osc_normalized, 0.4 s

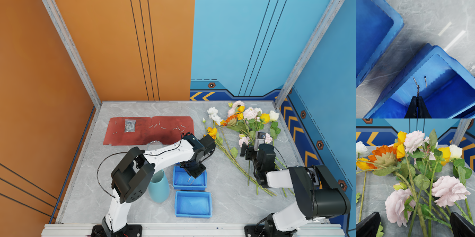R 380 -314 84, 90 -14 -41, -13 -99 6, 94. L 242 -3 66, 3 -4 -100, -76 -65 0, 3. Camera -121 55 900, 63 1 -77, 0 -100 -1

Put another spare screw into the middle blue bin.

[0.000, 0.000, 0.000, 0.000, 0.000, 0.000, -1.00, 0.005, 0.004, -0.002, 0.000, 0.011, 0.014, 1.00]
